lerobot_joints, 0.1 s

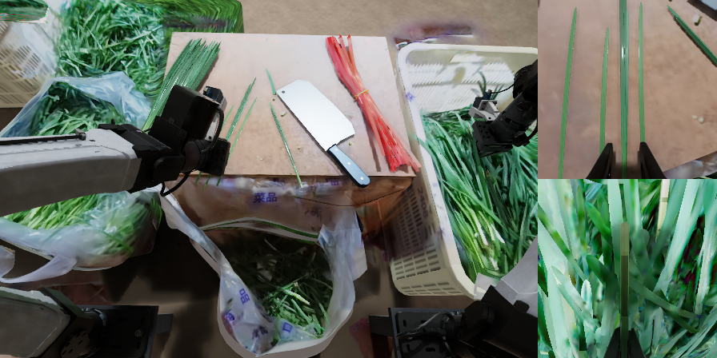R joints -26 146 108 -57 4 -25, 400 -516 -73, -10 -2 -99, -2 -100 2, 7. L joints -32 96 47 -7 -7 -13, 341 120 38, 54 -19 -82, -31 -95 1, 25. Camera 40 11 561, 41 0 -91, 1 -100 0
{"right_j1.pos": -25.7, "right_j2.pos": 146.0, "right_j3.pos": 108.0, "right_j4.pos": -56.8, "right_j5.pos": 3.7, "right_j6.pos": -25.1, "right_grip.pos": 7, "left_j1.pos": -32.3, "left_j2.pos": 96.4, "left_j3.pos": 46.9, "left_j4.pos": -6.7, "left_j5.pos": -7.3, "left_j6.pos": -12.6, "left_grip.pos": 27}

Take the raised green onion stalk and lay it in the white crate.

{"right_j1.pos": -25.9, "right_j2.pos": 146.5, "right_j3.pos": 109.2, "right_j4.pos": -57.3, "right_j5.pos": 2.0, "right_j6.pos": -26.0, "right_grip.pos": 5, "left_j1.pos": -31.6, "left_j2.pos": 97.5, "left_j3.pos": 47.5, "left_j4.pos": -5.3, "left_j5.pos": -6.9, "left_j6.pos": -12.1, "left_grip.pos": 27}
